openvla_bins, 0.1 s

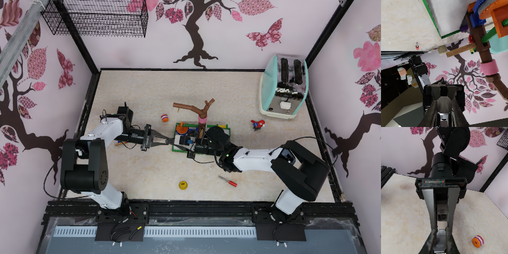R -67 56 822, -96 -12 25, 16 -98 15, 13. L -97 56 854, 95 19 25, 16 -98 15, 19. Camera 918, 0 -49 -87

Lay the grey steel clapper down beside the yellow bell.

128 128 128 128 128 128 0 128 128 128 128 128 128 86
